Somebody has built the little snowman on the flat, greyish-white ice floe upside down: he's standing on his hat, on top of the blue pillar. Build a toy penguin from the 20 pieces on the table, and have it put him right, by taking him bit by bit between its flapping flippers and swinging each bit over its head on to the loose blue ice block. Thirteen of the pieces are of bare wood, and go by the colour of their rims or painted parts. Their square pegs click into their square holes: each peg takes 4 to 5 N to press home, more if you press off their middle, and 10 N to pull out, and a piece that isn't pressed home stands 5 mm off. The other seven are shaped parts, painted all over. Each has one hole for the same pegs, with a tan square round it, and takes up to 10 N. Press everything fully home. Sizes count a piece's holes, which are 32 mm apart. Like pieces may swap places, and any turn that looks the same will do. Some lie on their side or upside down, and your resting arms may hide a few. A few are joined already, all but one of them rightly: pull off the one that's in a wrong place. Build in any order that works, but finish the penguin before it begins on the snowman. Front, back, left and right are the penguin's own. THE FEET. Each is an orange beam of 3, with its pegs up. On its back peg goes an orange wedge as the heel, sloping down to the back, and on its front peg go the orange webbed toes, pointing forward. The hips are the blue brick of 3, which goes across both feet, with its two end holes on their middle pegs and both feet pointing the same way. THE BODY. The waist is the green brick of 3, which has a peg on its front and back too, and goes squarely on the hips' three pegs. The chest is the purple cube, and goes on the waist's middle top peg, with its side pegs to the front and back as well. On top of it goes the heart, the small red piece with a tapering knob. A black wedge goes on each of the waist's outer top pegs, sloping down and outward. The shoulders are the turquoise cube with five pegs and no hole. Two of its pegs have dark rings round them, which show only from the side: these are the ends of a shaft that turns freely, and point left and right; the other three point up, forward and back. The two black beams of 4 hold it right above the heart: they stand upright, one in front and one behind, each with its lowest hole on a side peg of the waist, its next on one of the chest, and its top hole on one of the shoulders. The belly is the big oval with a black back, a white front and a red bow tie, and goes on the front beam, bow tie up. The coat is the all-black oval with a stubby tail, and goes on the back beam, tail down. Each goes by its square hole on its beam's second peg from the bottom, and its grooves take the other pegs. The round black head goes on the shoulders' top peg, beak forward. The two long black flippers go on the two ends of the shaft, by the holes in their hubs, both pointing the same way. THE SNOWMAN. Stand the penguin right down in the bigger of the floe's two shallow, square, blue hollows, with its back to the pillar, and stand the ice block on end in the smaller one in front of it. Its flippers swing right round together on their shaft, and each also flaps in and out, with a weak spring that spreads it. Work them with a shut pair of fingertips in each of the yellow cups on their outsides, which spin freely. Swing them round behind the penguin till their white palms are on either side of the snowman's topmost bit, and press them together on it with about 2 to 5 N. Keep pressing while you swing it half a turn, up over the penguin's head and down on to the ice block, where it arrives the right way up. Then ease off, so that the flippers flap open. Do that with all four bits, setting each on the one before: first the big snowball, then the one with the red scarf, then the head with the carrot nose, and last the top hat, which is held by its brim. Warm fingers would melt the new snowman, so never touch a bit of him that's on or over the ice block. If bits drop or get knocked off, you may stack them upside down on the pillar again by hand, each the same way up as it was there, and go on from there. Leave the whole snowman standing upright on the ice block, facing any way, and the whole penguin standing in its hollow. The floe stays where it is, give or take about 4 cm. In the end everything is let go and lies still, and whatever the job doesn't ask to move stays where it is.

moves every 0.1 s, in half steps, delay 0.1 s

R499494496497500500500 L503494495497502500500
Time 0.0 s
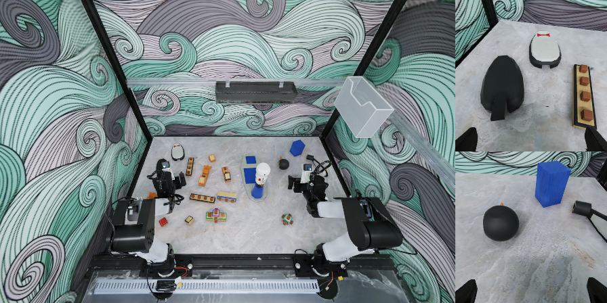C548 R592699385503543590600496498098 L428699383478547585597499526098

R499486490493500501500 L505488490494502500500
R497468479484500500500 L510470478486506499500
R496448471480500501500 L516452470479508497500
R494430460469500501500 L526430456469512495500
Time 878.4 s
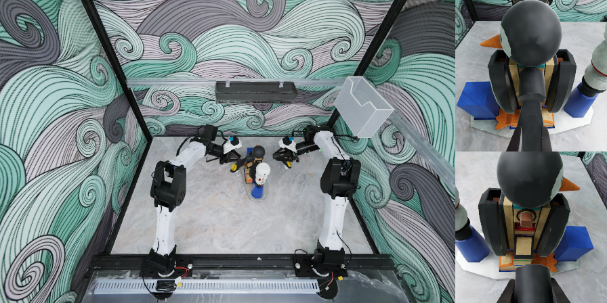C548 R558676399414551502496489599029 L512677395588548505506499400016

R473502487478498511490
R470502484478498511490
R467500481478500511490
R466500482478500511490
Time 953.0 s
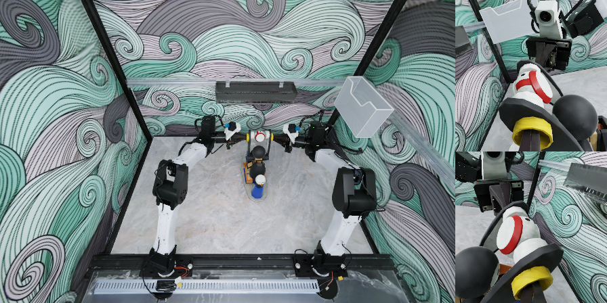C548 R551653410406510533530474592000 L520654409599509513511525404000

R479516540504494502500 L503526537502502499500
R479518537504494502500 L503530534
R481522533501494502500 L504532529500502500500
R481524530501494502500 L504536526497502500500
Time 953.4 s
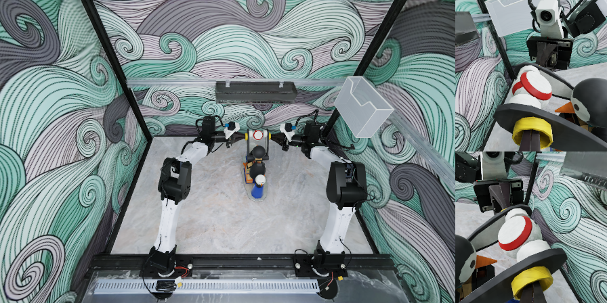C548 R550659417406511532529476593000 L520660416599509515512524404000

R481524524501494502500 L504534520
R483522520500494503500 L507532515497504500500
R482520513500494503500 L506528510496504501500
R484514509500494503500 L507524505
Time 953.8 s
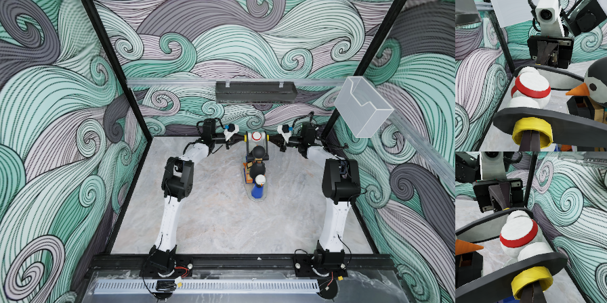C548 R550667421406512532529480594000 L519668420598510515513522403000

R484504503501494502500 L506514500
R483500502501494502500 L506508498497504500500
R483500502501494502500 L506508498
R483494499504494502500 L505502496
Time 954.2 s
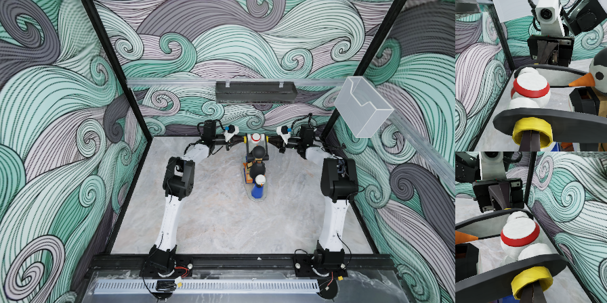C548 R550670422406512532529482594000 L519671421598511515513520403000

R483488499504494502500 L506496495
R485490497504494502500 L506498495
R483496496503494503500 L505504493497504500500
R483502496 L505508493
R483500496 L505508493
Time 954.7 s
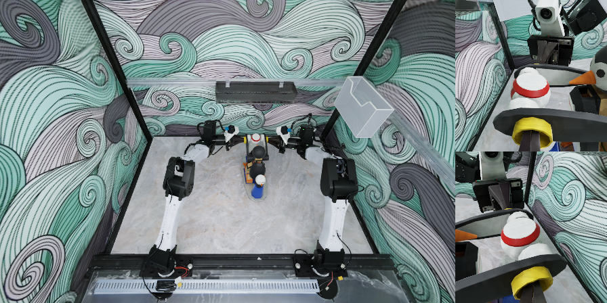C548 R550671422406513531529482594000 L519671421598511515513520403000

R483500496 L506508492
R483500496 L506508492
R483500496 L506508492
R483500496 L506508492
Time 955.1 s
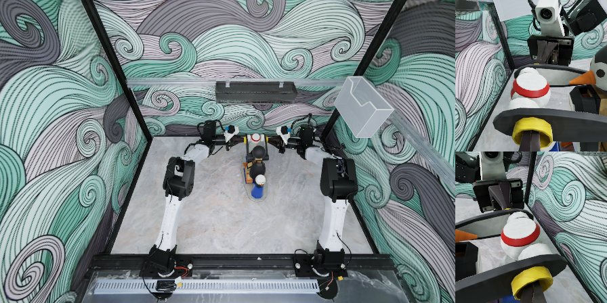C548 R550671422406512531529482594000 L519671421598511515513520403000

R486500496 L506508492
R488500495 L506508492
R488500495 L508506491
R489500494 L508506491
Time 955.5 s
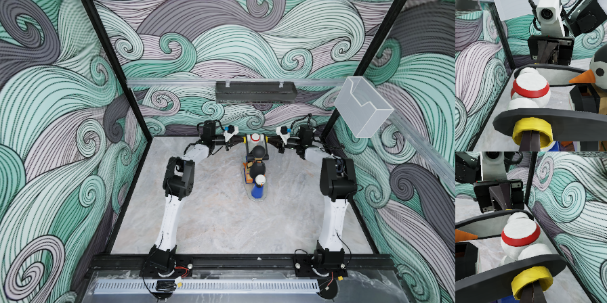C548 R549671423406511531529481594000 L519672421598511516513520403000

R489500494 L508506491
R489500494 L508506491
R489500494 L508506491
R489500494 L508506491
R489500494 L509506492
R490500495 L508506493
R490498495 L508504493
R490496495 L508502493
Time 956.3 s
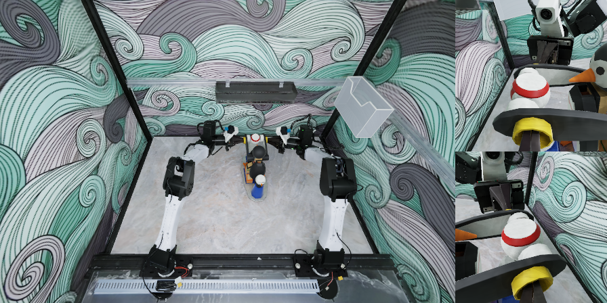C548 R549671422405511531528482594000 L519672421598511515513519403000

R490496495 L508502493
R490496495 L508502493
R490496495 L508502493
R490496495 L508502493
R490496495 L508502493
R490496495 L508502493
R490496495 L508502493
R487494498 L505504496
R484494500500496500500 L503506500497502500500
R484498500 L503510500
R486498502499498498500 L504512502
R487496500 L506508500498502501500
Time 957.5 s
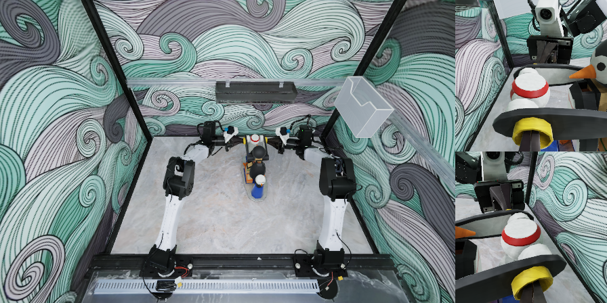C548 R549673423405512530528483594000 L518673421598511515513518402000

R487494500500498500500 L506506500498502501500
R489494499 L506506500
R489496499500496500500 L506506500496502501500
R489496499 L504506499
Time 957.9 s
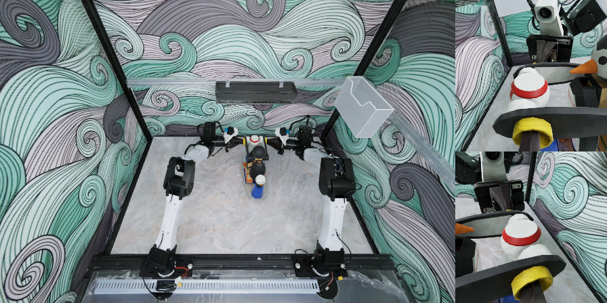C548 R549674423406512530528484595000 L518675421598511514512517402000

R489496499500496500500 L506506498
R489496499 L506506498
R489496499500496500500 L506506498497502503500
R489498499 L506508498
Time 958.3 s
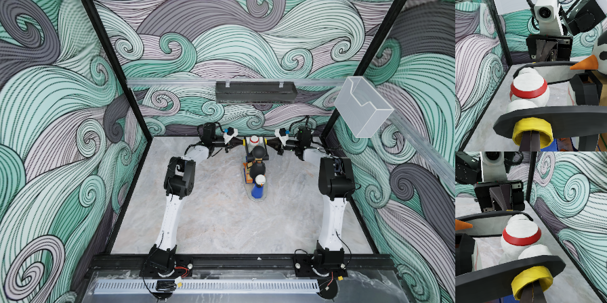C548 R549675423405513530528485595000 L518676421598512514512516402000

R487500498500496500500 L506510498496502501500
R489500496497498500500 L507508496
R489500494 L506508495496502501500
R489498494 L506506495
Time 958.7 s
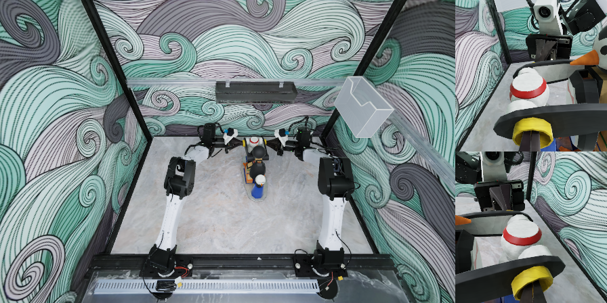C548 R549676423405513530528486595000 L518678421598512514512515402000

R490498495 L508506493
R490498495 L506506495
R489498494 L506506495
R489498494 L506506495
R490498495 L506506495
R490498495 L506506495
R489498494 L506506495
R490498495 L506506495
R490498495 L506506495
R490498495 L506506495
R489498494 L506506495
R490498495 L506506495
R489496496 L507504496
R490494498 L507502496
R489496496 L509506495
R489498496 L509508495
R489500496 L509510495
R489502496 L509512495
R490508495497498500500 L508516493494502502500
R489512494494498500500 L508518491494502502500
R489510494 L508516491494502502500
R489508494 L509514492494502502500
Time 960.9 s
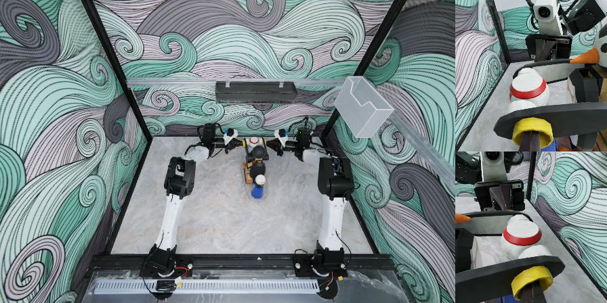C548 R549677423405513530528487595000 L518679421598513514512515402000

R490504495 L509510492
R492504494 L509510492
R490504495 L509510492
R492504494 L509510492
R490504495 L509510492
R492504494 L509510492
R492502494 L509510492
R490504495 L509510492
R490504495 L509510492
R490504495 L508510493
R492504494 L508508493
R499504498497500500500 L502510499494498502500
R508504503499504498500 L493510504494496502500
R517504507499506498500 L485508507496496501500
R525504510499508498500 L476506512496494501500
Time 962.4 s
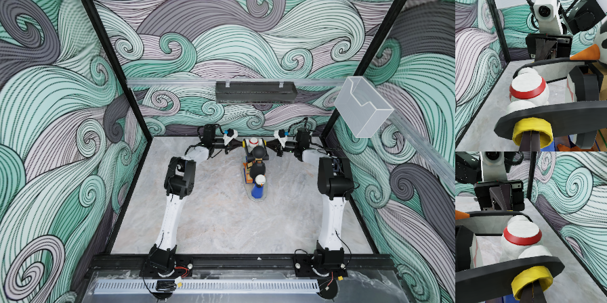C548 R548678423405513530528488595000 L518679421598513514512514402000

R532502512499508498500 L471506512
R539500511499508498500 L464504513496498498500
R546500510497508500500 L457504511
R550500509498508501500 L451502511496500498500
R556496510498508501500 L448500510496502498500
R563496509500508503500 L445498510496502495500
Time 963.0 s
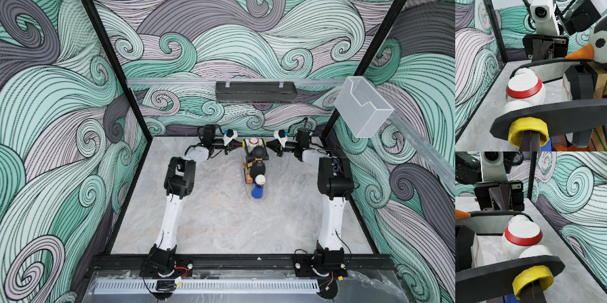C548 R548678422405513529528489595000 L518680420599513511509513401000

R566498509500508503500 L445500510495502497500
R564500510497508503500 L450502512
R558502508498508501500 L458504513
R553504510498510501500 L462506514494496500500
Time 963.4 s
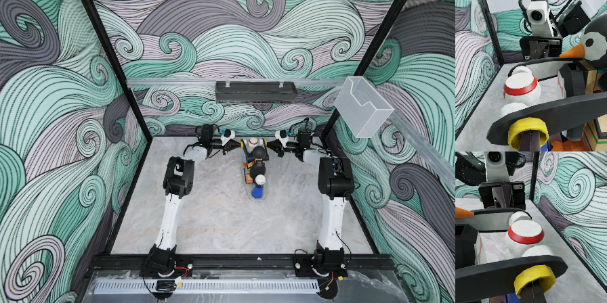C548 R550678421405512527526489596000 L515679419599511507506512401000

R546506508497508500500 L469506511494496500500
R541504507497506500500 L472506508494498500500
R535502507 L477506507
R531500505498504501500 L477504507
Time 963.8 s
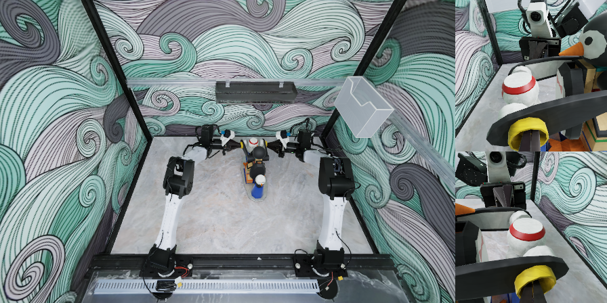C548 R550679421404512527526490596000 L515680419599511506505512401000

R532500507 L477504510
R536500508498506501500 L475502511496496501500
R540498510500508500500 L474498512496496501500
R542498512500508500500 L472498514496496501500
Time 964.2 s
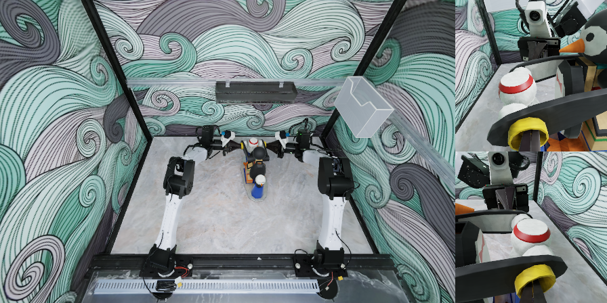C548 R549679420404512525524491597000 L516680418599511506505511401000

R542498512500508500500 L472498514496494501500
R543498513500510500500 L472498514496494501500
R543498513500510500500 L473498515496494501500
R543498513500510500500 L473498515496494501500
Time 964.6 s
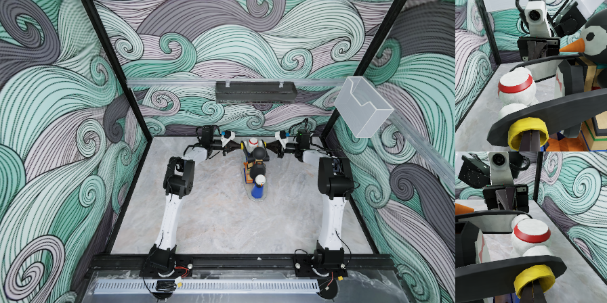C548 R549679420404511525524491597000 L516681418599511506504511401000

R543498513500510500500 L473498515497494500500
R543498513500510500500 L473498515497494500500
R543498513500510500500 L473498515497494500500
R543498513500510500500 L473498515497494500500
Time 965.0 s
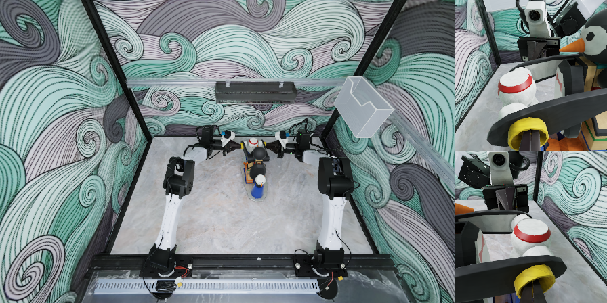C548 R549679420404511525524491597000 L516681418599511506504511401000

R543498513500510500500 L473498515497494500500
R500500500500500500500 L500500500500500500500
hold
R507500502
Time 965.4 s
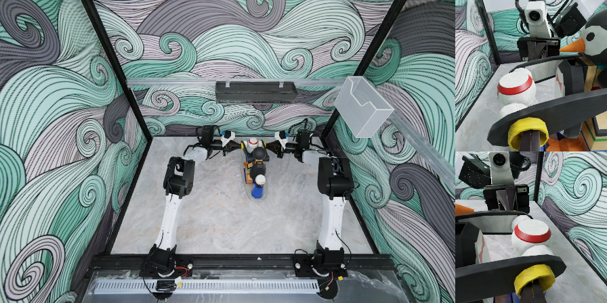C548 R547679420404511524523491597000 L516680418599511505504511401000

R518500506 L495502504
R518500506 L495500504
R518500506 L495500504
R518500506 L495500504
R518500506 L495500504
R518500506 L495500504
R518500506 L495502504
R517500504 L495500504
R515500505 L495500504
R515500505 L495500504
R515500505 L495502504
R515500505 L495500504
R525500507500506500500 L490500506
R535500510499508498500 L485500510498496501500
R547498515499510498500 L476500515498494501500
